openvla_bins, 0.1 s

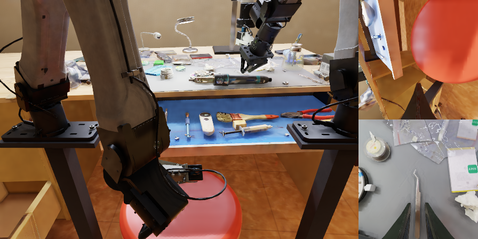R 245 -181 830, -17 54 82, 92 -20 32, 28. L -63 129 510, 10 29 95, 5 95 -30, 0. Camera 270, -3 -88 -48

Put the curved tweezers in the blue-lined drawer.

128 128 128 128 128 128 74 128 128 128 128 128 128 0
